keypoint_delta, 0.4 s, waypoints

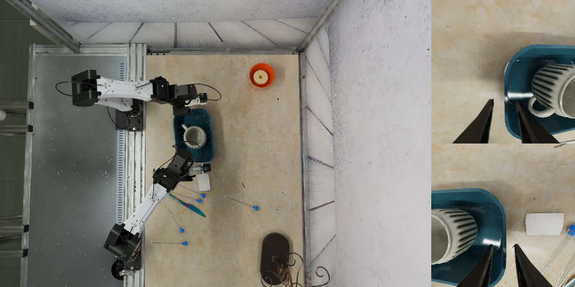R -95 1238 -16, 38 91 17, 11 14 -98, 36. L -117 1235 229, 33 93 -13, 11 -18 -98, 35. Camera 1311, 0 100 6, 100 0 0

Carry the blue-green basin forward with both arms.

R514523506504497508504499499 L512526494504500499502501508
